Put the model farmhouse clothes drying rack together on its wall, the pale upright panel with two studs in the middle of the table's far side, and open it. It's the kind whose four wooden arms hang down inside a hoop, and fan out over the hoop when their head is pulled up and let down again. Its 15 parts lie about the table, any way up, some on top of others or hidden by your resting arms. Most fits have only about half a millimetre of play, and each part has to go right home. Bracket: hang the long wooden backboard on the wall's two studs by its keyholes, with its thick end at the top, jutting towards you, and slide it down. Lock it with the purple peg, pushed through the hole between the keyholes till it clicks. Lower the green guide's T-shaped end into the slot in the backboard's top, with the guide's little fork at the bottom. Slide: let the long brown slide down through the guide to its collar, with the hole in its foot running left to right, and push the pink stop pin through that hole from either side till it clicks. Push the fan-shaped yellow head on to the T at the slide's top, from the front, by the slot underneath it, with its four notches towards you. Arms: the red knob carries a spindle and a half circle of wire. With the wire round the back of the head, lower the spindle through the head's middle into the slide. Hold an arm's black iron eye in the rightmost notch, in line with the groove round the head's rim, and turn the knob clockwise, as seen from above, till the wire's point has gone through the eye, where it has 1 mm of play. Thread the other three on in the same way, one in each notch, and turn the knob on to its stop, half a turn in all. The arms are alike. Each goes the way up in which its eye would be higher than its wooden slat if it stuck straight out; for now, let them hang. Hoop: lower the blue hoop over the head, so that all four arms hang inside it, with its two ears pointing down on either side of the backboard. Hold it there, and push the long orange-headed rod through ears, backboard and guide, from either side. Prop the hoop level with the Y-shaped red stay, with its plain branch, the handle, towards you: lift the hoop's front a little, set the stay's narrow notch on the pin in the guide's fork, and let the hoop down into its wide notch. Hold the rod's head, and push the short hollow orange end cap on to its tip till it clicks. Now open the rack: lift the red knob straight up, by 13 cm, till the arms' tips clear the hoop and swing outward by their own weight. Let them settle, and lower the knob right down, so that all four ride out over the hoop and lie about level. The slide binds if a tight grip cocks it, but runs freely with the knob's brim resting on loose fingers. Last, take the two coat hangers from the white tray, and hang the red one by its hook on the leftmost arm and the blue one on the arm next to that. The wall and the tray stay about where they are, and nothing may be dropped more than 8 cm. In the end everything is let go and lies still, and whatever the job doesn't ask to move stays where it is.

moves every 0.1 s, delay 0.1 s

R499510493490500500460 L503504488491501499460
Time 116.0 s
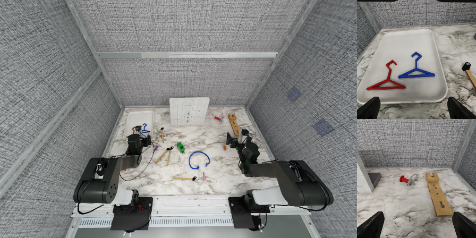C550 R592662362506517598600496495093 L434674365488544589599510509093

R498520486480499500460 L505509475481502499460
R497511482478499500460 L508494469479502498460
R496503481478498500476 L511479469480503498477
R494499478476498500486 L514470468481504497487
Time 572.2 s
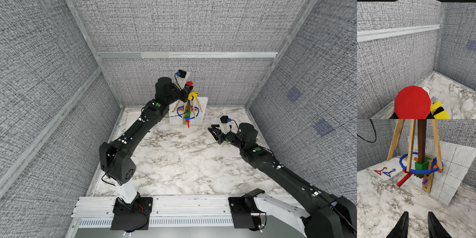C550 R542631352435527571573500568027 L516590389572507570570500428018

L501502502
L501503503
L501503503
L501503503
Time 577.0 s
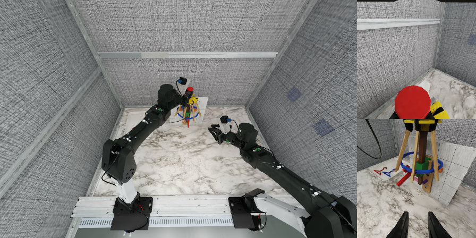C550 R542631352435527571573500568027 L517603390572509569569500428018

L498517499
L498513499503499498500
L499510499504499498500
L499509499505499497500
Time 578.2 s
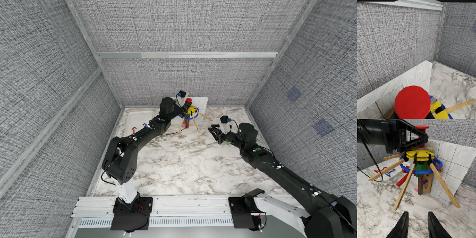C550 R542631352435527571573500568027 L517619389572510569569500428018

L500509502
L500508502
L500509502501500500500
L500510502
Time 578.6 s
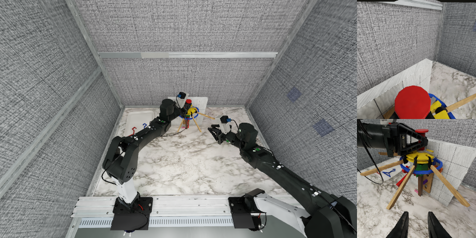C550 R542631352435527571573500568027 L517621389572509569569500428018

L500509502
L501508502
L501507502
L500507502
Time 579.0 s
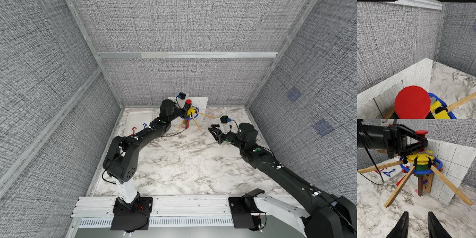C550 R542631352435527571573500568027 L517622389572509569569500428018

L500507502
L501507502
L500507501
L500507501
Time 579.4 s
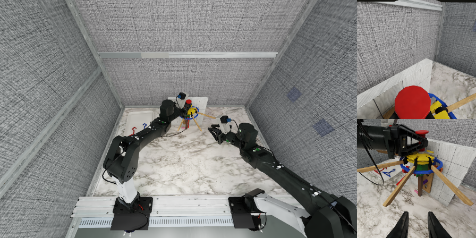C550 R542631352435527571573500568027 L517622389572508569569501428018

L500507501
L500507501
L500507501
L500507501
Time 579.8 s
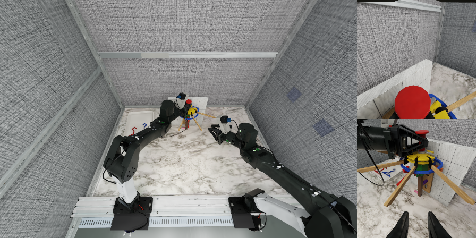C550 R542631352435527571573500568027 L517621389572506569569501428018

L500506501
L499506501497499501500
L499506501
L499506500
L500505500
L500505500
L500505500
L500505500
L500505500
L500505500
L500504500
L500504500
L500504500
L500504500
L500504500
L500504500498500501524
L500504500498500500524
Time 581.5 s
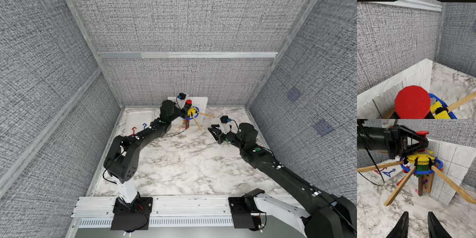C550 R542631352435527571573500568027 L517622389572507569569501428023

L500502500499500500513
hold
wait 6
R524511487489508494500 L494499492
R548523474478517489500 L487496485
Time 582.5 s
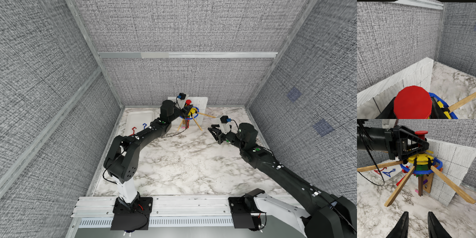C550 R542632352435528571574500568027 L517623389571508570570500429041

R569517460475524487500 L478494477499502501500
R580508454475528486500 L471489473498503501500
R579500454477528488500 L462475476499505502500
R576499456478527489500 L453460481502505501500
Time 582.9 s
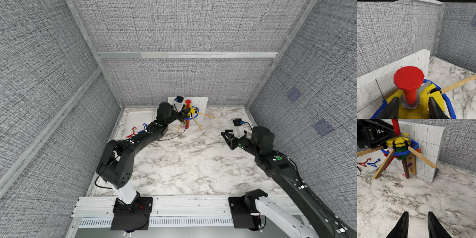C550 R562630342456543579588501548027 L511625383572515568569497428041

R558502466482521492500 L440446488503503501500
R542504474486516494500 L432435491505501502500
R521509483489508496500 L426443492501496504500
R510508488492503498500 L424454491497492507500
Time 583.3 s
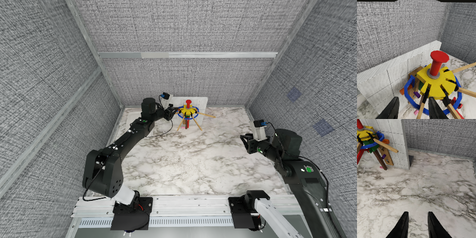C550 R580625334479554582597499526027 L491621383569525568571492430041

R504504493496501499500 L426483486489488510500
R503501496 L428505485483485512500
R501499497 L429521484478483513500
R501498497 L428526486476481515500
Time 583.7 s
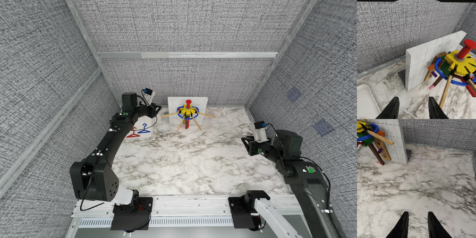C550 R582627332481558580597499524027 L464624380553549569583484447041

R501498498 L426526489476480516485
R500497499 L425532493475479517485
L425538494473479516492
L425538495472479516500
